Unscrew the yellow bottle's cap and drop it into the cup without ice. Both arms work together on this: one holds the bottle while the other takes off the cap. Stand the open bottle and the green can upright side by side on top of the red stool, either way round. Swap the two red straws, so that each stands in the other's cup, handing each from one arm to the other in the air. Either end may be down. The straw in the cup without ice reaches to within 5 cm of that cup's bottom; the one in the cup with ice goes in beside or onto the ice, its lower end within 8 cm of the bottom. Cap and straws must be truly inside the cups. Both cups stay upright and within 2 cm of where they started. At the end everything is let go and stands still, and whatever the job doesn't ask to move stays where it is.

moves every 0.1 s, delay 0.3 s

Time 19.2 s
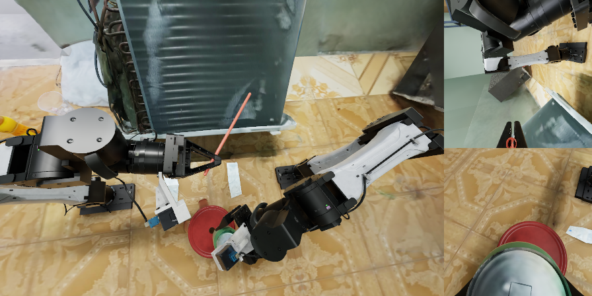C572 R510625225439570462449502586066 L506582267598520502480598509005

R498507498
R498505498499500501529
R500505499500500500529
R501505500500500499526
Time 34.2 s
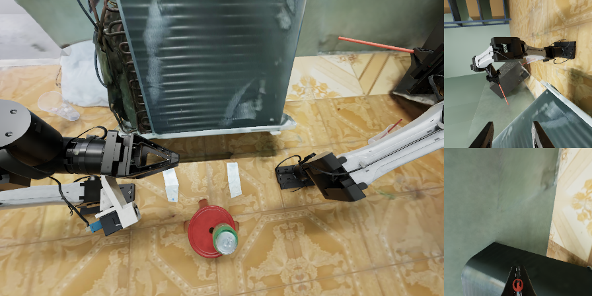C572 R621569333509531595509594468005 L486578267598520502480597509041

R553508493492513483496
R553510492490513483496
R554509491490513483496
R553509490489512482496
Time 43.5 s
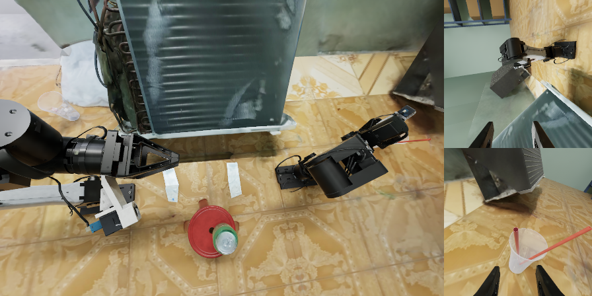C572 R674636316590523537542473413041 L486578267598520502480598509042

R497500500
R497500500
R497501500
R498500500
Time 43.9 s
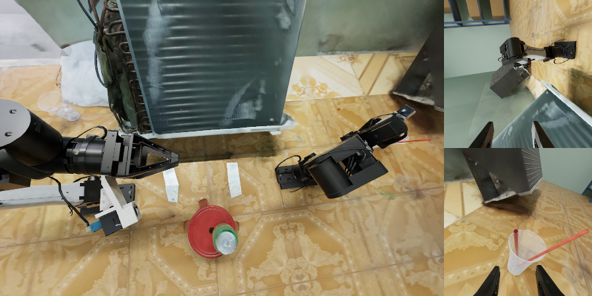C572 R674635316591521537542472414041 L486578267598520502480598509042

hold
hold
hold
hold
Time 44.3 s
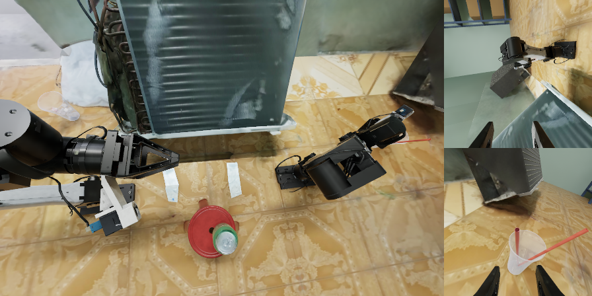C572 R673635316591520537542471414041 L486578267598520502480598509042

R504501502
R508501504
R518501509499499499500
R527499513499498498500
R531493515500498497500
R531485515502498495500
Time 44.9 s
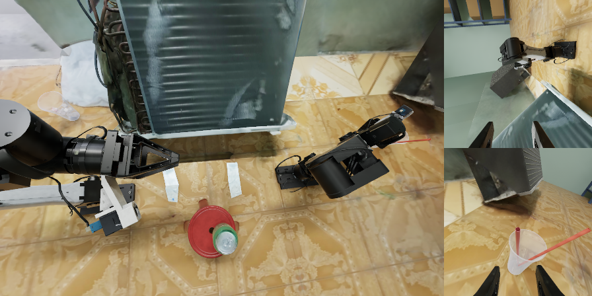C572 R674637316591522537542471414041 L486578267598520502480598509042

R526483512503498494500
R522486509503499495500
R515489506503499496500
R512490505502499497500
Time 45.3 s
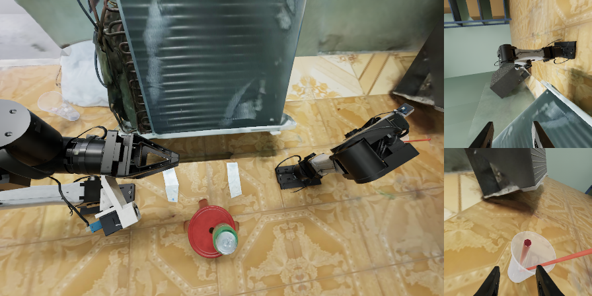C572 R682640320590524537543469415041 L486578267598520502480598509042

R509490503502499497500
R508491503502499498500
R506492502
R506493502
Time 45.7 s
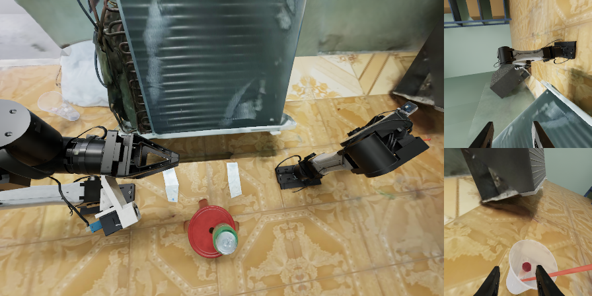C572 R685639321590522537542469415041 L486578267598520502480598509042

R506493502
R506493502
R505495502501499499460
R502499502500499500460
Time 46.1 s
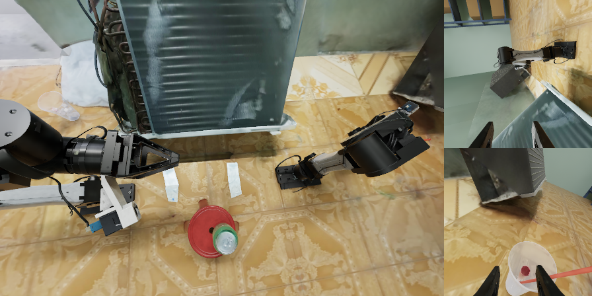C572 R685639322590521537542469415041 L486578267598520502480598509042

R501501501500499500481
hold
hold
hold
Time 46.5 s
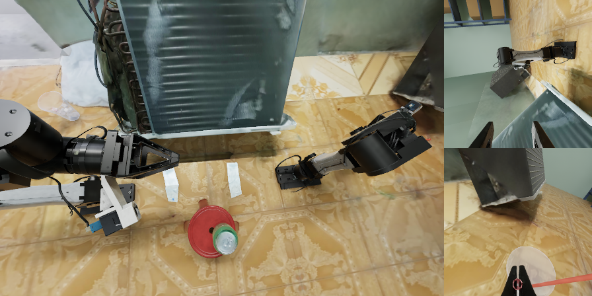C572 R686637322590520538543469415005 L486578267598520502480598509042

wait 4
R500498500
R500496500
R499488500
R498482499
R496468499
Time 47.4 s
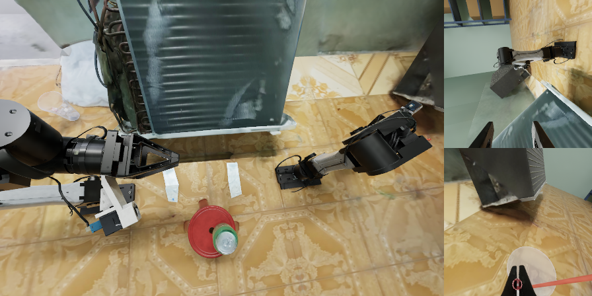C572 R687637322590520539543469415005 L486578267598520502480598509042

R495460499
R494452500
R492451499498501504496
R491457498497501506496
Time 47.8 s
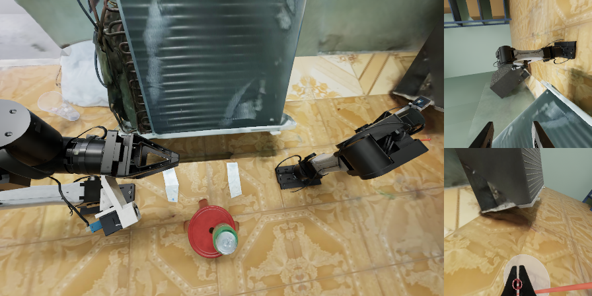C572 R687629323591517539542469415005 L486578267598520502480598509042

R489465498496501507496
R490487498495501508496
R492502498496501508496
R494513498496501507496
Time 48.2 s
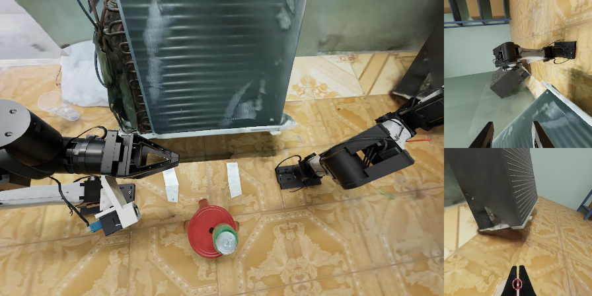C572 R687607323591512539541469414005 L486578267598520502480598509042

R495511498497501505496
R495505498498501503496
R496502499
R496500499
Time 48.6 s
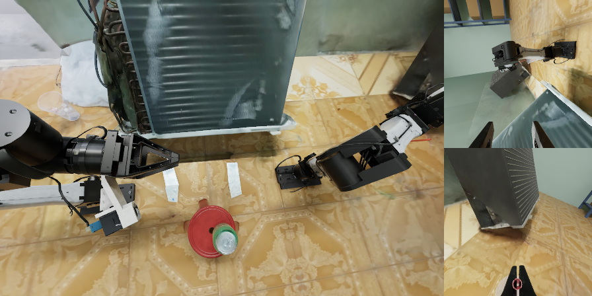C572 R686604323590517539543469415005 L486578267598520502480598509042

R496499499
R497497499
R498496499
R499497499
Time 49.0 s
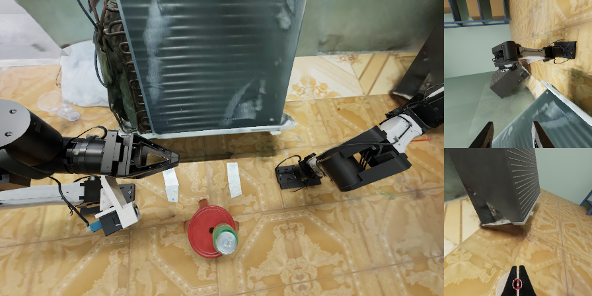C572 R685606323590520539543469415005 L486578267598520502480598509042

hold
hold
hold
hold
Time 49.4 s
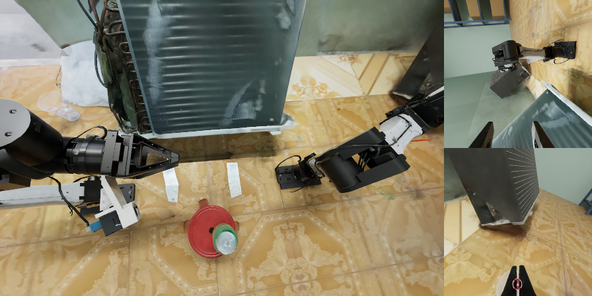C572 R685605322590520538543469415005 L486578267598520502480598509042

R495500502500499502496
R491499503499498504496
R479496506498495508496
R469494507498493511496
R460496506497491514496
R456503504495490517496
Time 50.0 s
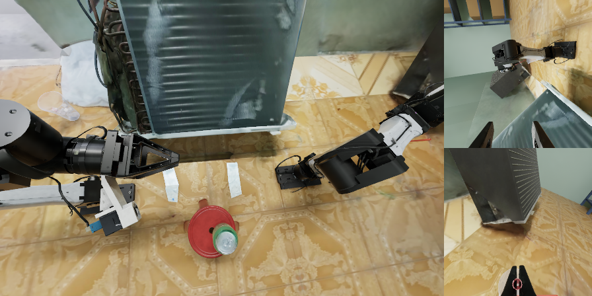C572 R684605323590521539544469416005 L486578267598520502480598509042

R454511503493490520496
R452516503492489522496
R451519502492489522496
R450519499492489522496
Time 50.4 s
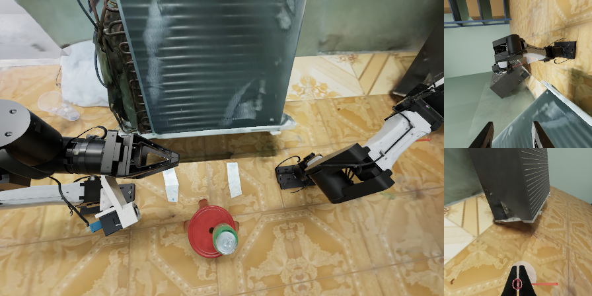C572 R672597325584529546553471421005 L486578267598520502480598509042

R449518498492488521496
R449516498492488521496
R448516497491488521496
R448516497491487521496
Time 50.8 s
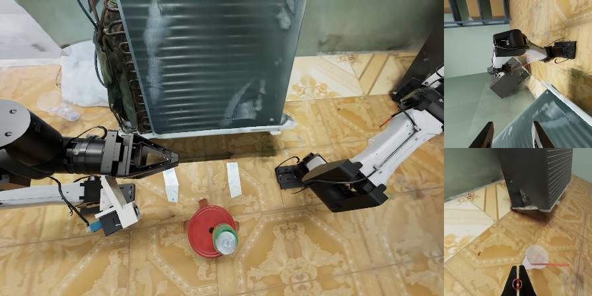C572 R658597326573544552566475429005 L486578267598520502480598509042

R448516496491487521496
R448515495491487521496
R448514495491486521496
R448512495491486520496
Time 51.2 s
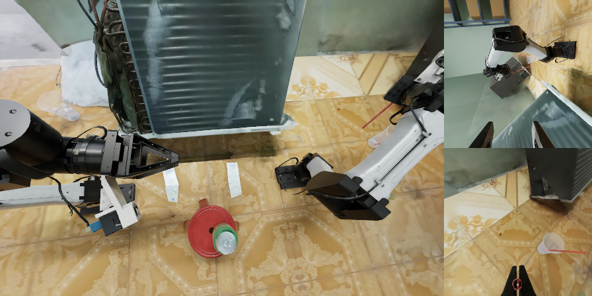C572 R643596326558557558578481440005 L486578267598520502480598509042

R448513495491486521496
R448513497490486522496
R449513497491486522496
R449511497491486522496
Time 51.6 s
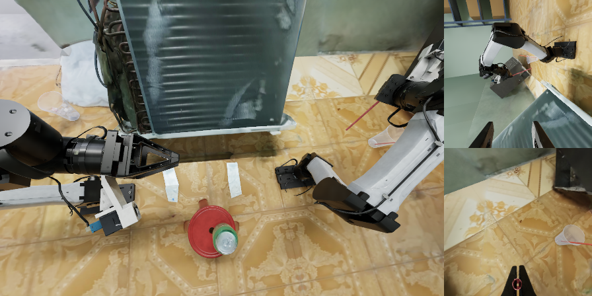C572 R627594324541566563588490454005 L486578267598520502480598509042

R449510496492487522496
R449507496492487522496
R449506496492488522496
R450505496492488522496
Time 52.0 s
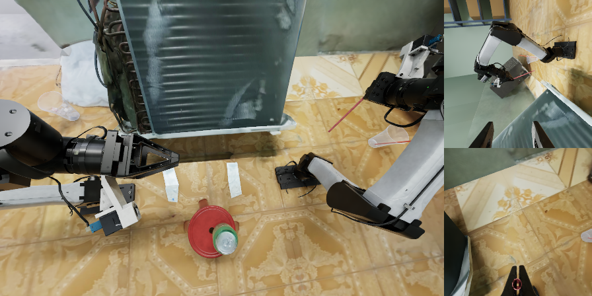C572 R612595324518575564595502470005 L486578267598520502480598509042

R450505496492489522496
R451504495492490523496
R450503494492491523496
R451501494492492523496
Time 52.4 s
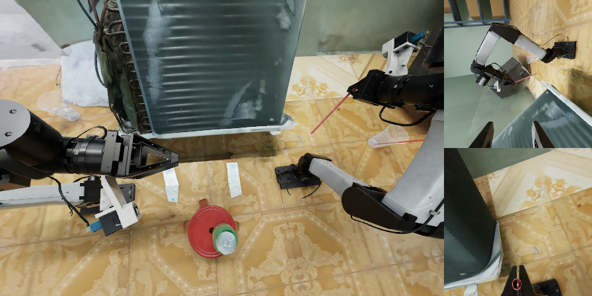C572 R597594324494578562597518487005 L486578267598520502480598509042

R451500492492492523496
R452499493491493523496
R452498492491493523496
R451498491489493522496
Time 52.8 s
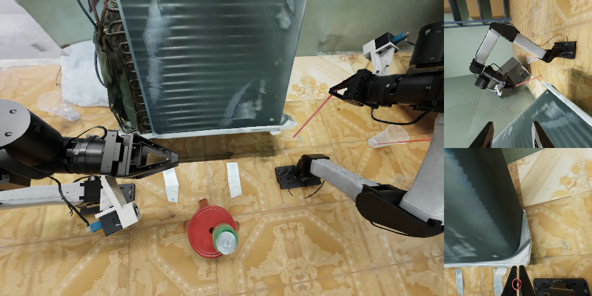C572 R582593321471577556593536499005 L486578267598520502480598509042

R452497490488493522496
R452496490488494522496
R453496490487495522496
R452495489486494521496
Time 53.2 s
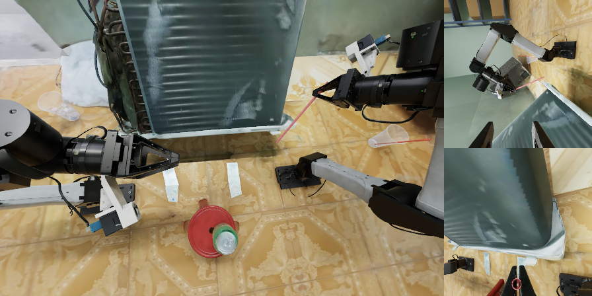C572 R568592317450573547584554507005 L486578267598520502480598509042

R452493489486495521496
R451492490485495520496
R451492490485495519496
R451490490485495519496
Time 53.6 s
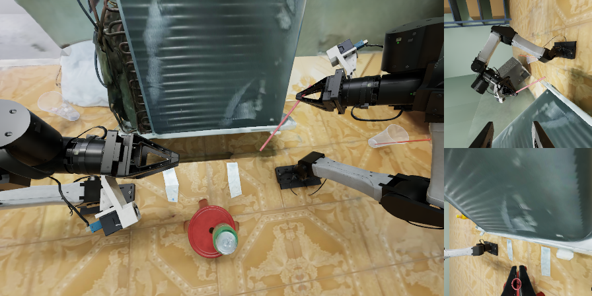C572 R554590312433565534571570508005 L486578267598520502480598509042

R451490490484495518496
R450491490484495518496
R451490490484495517496
R455491490485495516496
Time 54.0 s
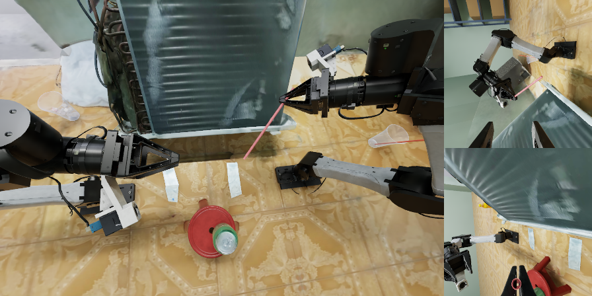C572 R541587307419555521557582503005 L486578267598520502480598509042

R464491493488496513496
R470493493490497511496
R474496493491497509496
R477496492492496508496
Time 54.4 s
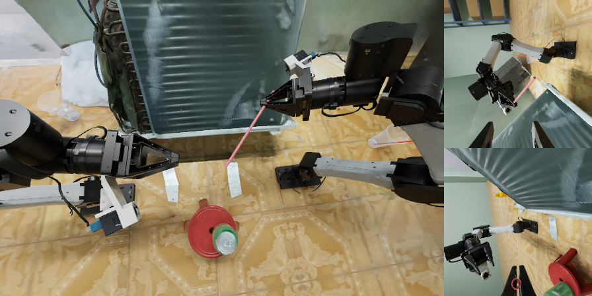C572 R528584303411545509545589495005 L486578267598520502480598509042

R480499495493497507496
R482501496493497505496
R484503497494497504496
R485503496495497503496
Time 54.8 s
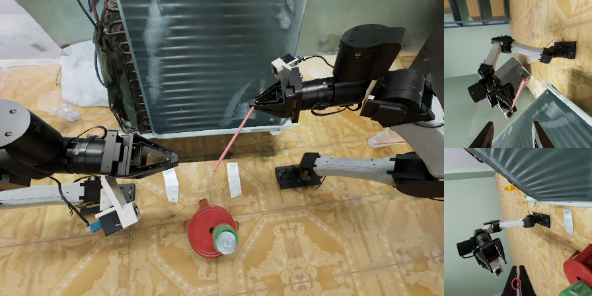C572 R522582300407538504537592489005 L486578267598520502480598509042

R486504496495497503496
R486505495495496502496
R487506497495497502496
R489507498496497501496
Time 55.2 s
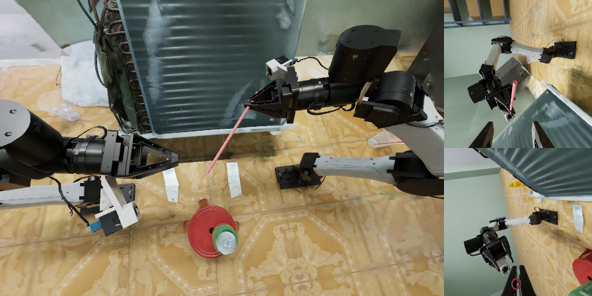C572 R519580299406534501533593486005 L486578267598520502480598509042

R492508498497498500496
R493508499
R494509500
R494509501
